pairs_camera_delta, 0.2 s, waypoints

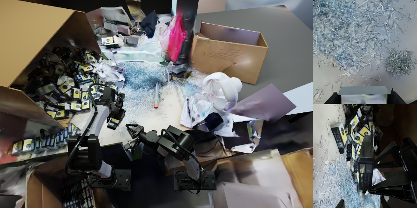R -162 136 938, -84 -44 32, 4 -63 -78, 36. L -223 64 965, 9 24 97, 94 31 -16, 56. Camera 978, 1 -51 -86

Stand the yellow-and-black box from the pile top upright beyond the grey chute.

R: position x=-11 y=-2 z=+0 rotation rx=+0.3 ry=-1.0 rz=-0.5 grip=-1 | L: position x=+13 y=+5 z=-4 rotation rx=-0.2 ry=+1.9 rz=+1.4 grip=-3
